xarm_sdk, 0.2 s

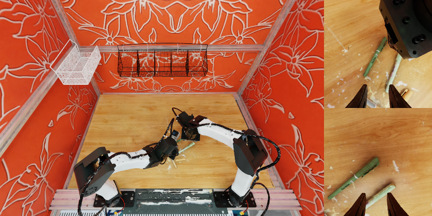R 314 -104 63, 27 -7 -96, -14 -99 3, 32. L 254 -6 85, 62 -46 -64, -56 -83 5, 33. Camera -131 54 877, 64 1 -77, 0 -100 -1
right.set_servo_cartesian([314.3, -103.7, 63.2, 178.3, -16.3, -7.4])
right.set_gripper_position(297)
left.set_servo_cartesian([254.0, -6.4, 85.2, 175.9, -50.0, -31.1])
left.set_gripper_position(302)

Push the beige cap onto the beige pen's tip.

right.set_servo_cartesian([312.8, -92.9, 79.3, 180.0, -24.2, 6.1])
right.set_gripper_position(304)
left.set_servo_cartesian([242.4, 7.0, 88.5, 174.9, -49.7, -20.8])
left.set_gripper_position(305)
